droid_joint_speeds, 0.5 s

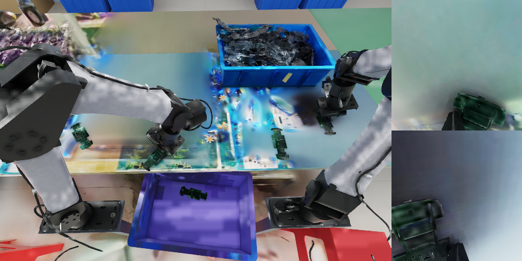R joints -25 114 71 -38 20 -21, 322 -518 13, -3 -36 -93, -9 -93 36, 0. L joints -54 109 64 -51 -20 -20, 221 109 13, 21 30 -93, -54 -76 -36, 0. Camera -82 -3 570, 54 -1 -84, -2 -100 -1

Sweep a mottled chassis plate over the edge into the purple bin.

[0.30, -0.11, -0.16, -0.07, 0.02, 0.21, 1.00, -0.30, -0.09, -0.11, -0.04, 0.01, 0.04, 1.00]
